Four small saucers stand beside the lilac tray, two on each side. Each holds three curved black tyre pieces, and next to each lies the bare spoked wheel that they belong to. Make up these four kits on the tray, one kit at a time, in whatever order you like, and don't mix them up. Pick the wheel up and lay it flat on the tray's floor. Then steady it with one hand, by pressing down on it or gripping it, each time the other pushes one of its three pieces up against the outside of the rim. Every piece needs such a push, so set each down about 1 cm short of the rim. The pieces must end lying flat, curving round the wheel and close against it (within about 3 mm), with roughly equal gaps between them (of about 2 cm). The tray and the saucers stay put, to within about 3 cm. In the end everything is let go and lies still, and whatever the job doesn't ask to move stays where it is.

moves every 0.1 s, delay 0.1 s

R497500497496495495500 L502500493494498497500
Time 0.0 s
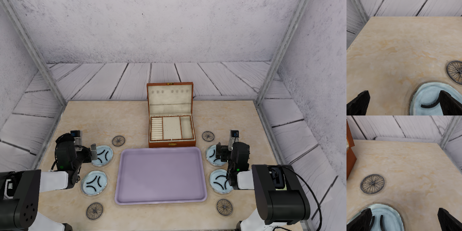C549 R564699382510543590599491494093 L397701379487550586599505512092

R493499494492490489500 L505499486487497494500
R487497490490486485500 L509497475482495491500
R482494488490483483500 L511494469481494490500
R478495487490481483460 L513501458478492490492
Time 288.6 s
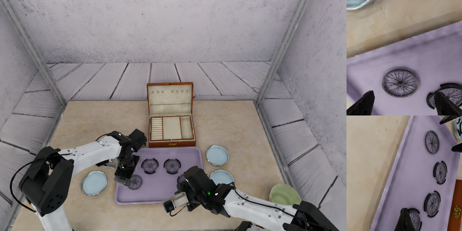C549 R501705326444577532466444576000 L452709346499600498526503597080

L470485518501508499460
L470486521502508498462
L467486524502508498482
L467487525502509498490
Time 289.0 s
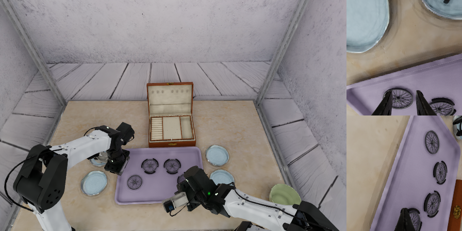C549 R501705326444577532466444576000 L441708351499600496529504596028

L469488524502508498500
L467492523501509499500
L466495522500509499500
L468496521499509499500
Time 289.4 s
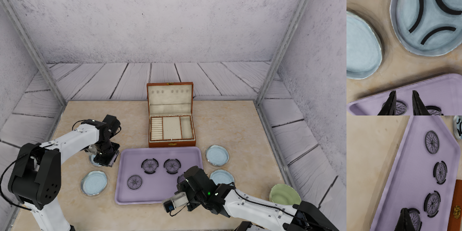C549 R501705326444577532466444576000 L430706358500600499533501594022

L467497523500509499500
L469497522500509499500
L471498521500508499500
L480498515500507499500
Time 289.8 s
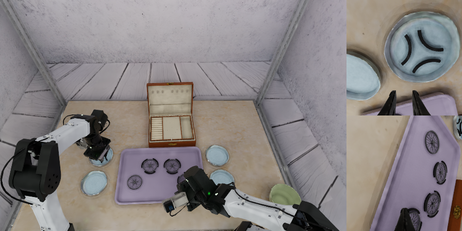C549 R501705326444577532466444576000 L419707365499600498537502593022

L486502511500507499500
L489505509500507499500
L489506510501506499500
L490506512502504499500
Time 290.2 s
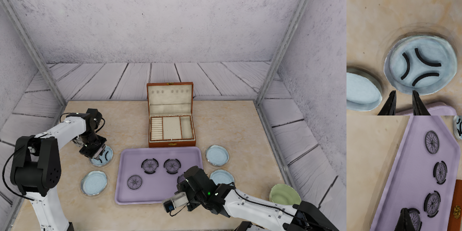C549 R501705326444577532466444576000 L414709367499600496542504591022

L492504513503504499500
L495501512503503499500
L497502510503503499500
L497503509503503499500
